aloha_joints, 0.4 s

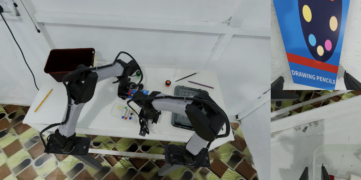R joints 52 96 54 -47 3 -112, 176 -99 23, 5 -1 -100, 27 96 0, 17. L joints -36 130 101 -60 1 54, 355 57 17, 1 -1 -100, -100 -1 -1, 87. Camera -168 -43 850, 55 3 -84, 8 -100 1
[-0.622, 2.264, 1.755, -1.056, 0.015, 0.947, 0.95, 0.906, 1.681, 0.944, -0.820, 0.048, -1.952, 0.19]

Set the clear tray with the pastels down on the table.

[-0.623, 2.231, 1.795, -1.126, 0.015, 0.947, 0.99, 0.911, 1.641, 0.994, -0.911, 0.048, -1.947, 0.21]
